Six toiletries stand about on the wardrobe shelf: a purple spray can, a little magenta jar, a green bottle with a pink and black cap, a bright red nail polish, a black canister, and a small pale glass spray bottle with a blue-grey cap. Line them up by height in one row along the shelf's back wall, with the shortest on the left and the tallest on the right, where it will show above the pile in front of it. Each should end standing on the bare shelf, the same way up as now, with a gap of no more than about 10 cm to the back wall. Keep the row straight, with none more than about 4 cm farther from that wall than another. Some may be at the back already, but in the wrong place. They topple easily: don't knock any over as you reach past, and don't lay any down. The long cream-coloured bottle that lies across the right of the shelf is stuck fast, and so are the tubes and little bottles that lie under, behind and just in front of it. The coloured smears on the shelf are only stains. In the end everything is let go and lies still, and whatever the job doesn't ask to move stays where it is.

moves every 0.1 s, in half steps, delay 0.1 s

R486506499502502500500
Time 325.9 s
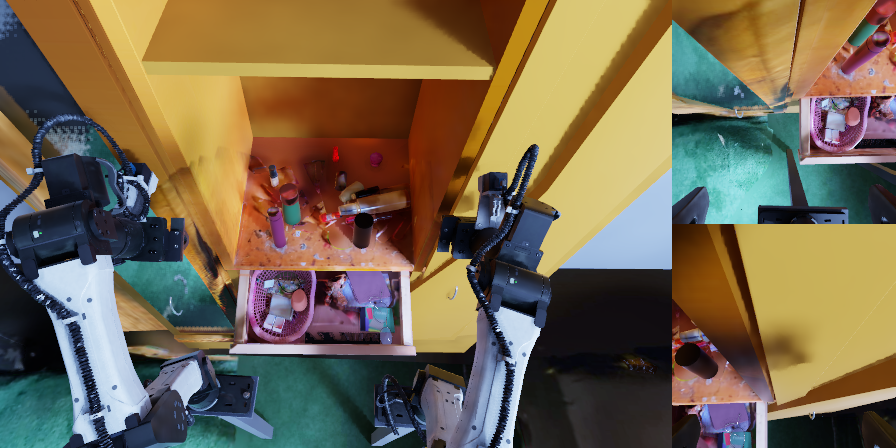C556 R564648352504558582600500495094 L425644340502587549600499497094

R471510499
R449518498508506502500
R436510498515512500500
R451500500517518498500
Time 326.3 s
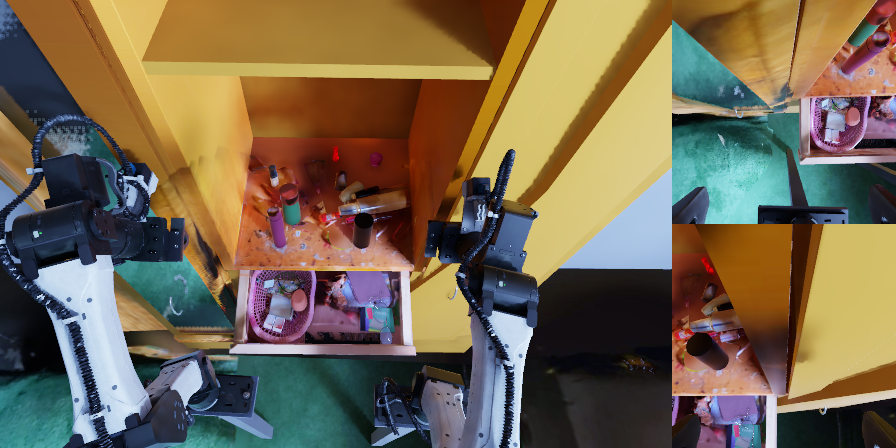C556 R554654352499560580600501500094 L425644340502587549600499497094

R460496511519524499500
R466500520520530501500
R453508523520530501500
R477496519520528503500
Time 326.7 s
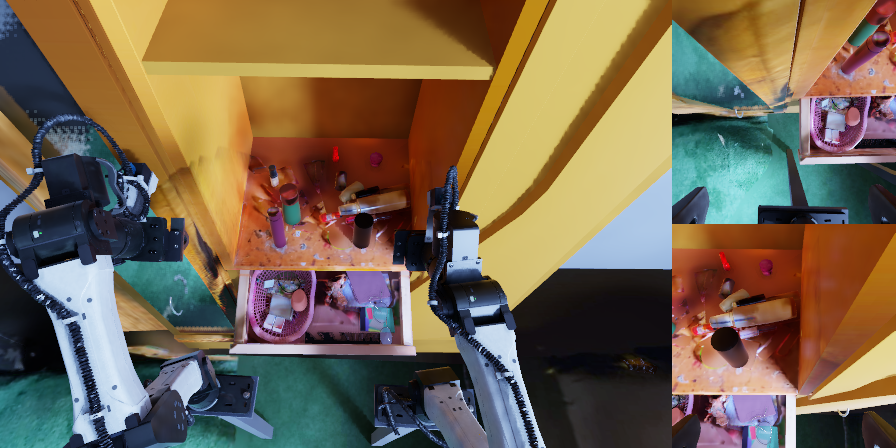C556 R541659352501559581600499499094 L425644340502587549600499497094

R488496538520530503489
R488502555518530502489
R467514566514524501494
R474508553512518503500
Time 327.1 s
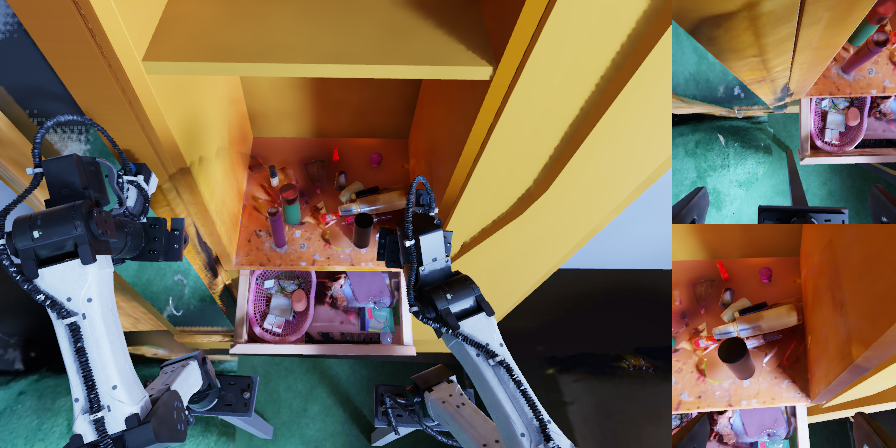C556 R536663357508556582600498492083 L425644340502587549600499497094

R487502559513516505491
R493494568515514506491
R487504585511512505495
R491498570509510504500
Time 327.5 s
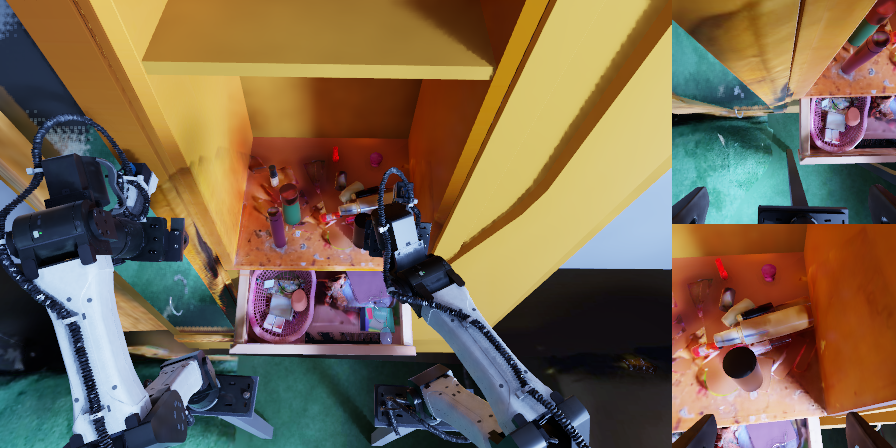C556 R532670366511558580599497489075 L425644340502587549600499497094

R496484575513508505500
R495470585516506508500
R491476603515504508500
R489480578513502507500
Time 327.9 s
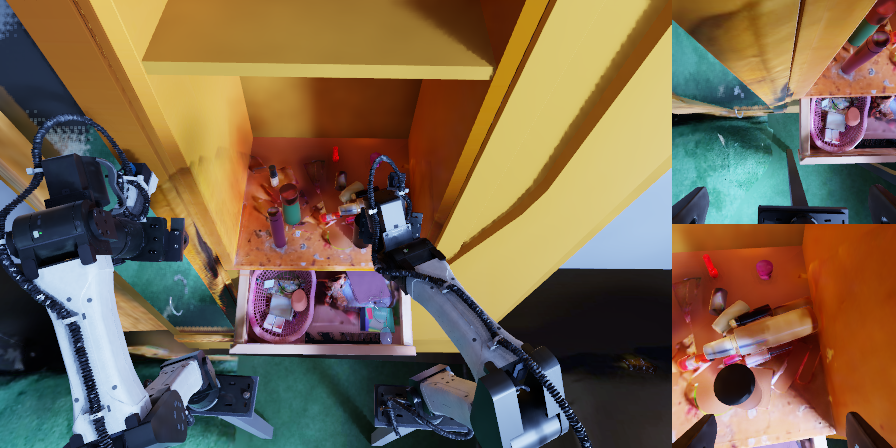C556 R532674376514560579599497484075 L425644340502587549600499497094

R489482578511498507500
R491480584511498505500
R493486603511498505500
R492486581510496502500
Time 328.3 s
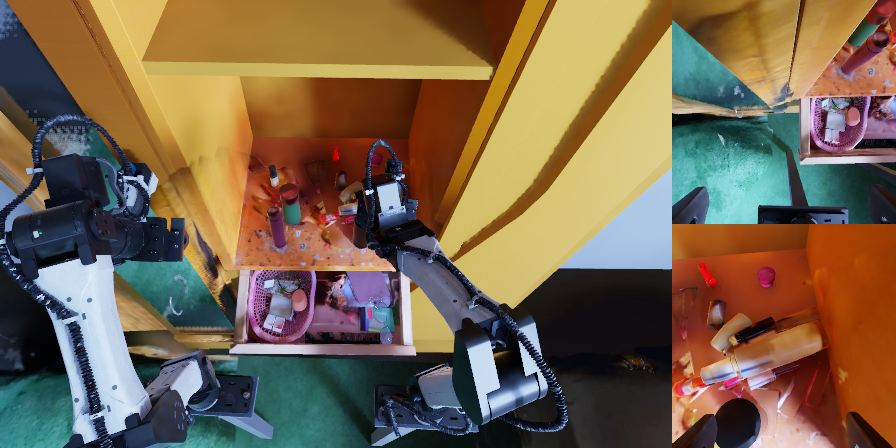C556 R531677387514561578599499484075 L425644340502587549600499497094

R493490579510496502500
R495488585510496502500
R497494602510496502500
R497492580510496502500
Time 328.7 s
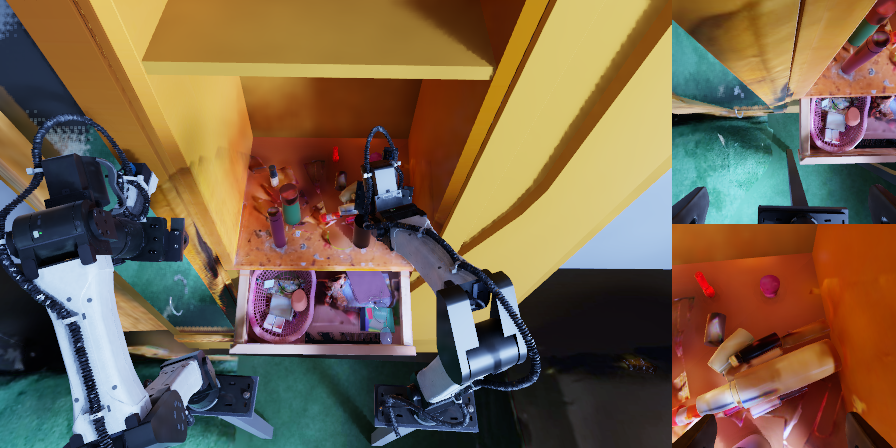C556 R531681397513562578599499484075 L425644340502587549600499497094

R497494578510494502500
R496494583510494502500
R499500603510496502500
R499498578508496502500
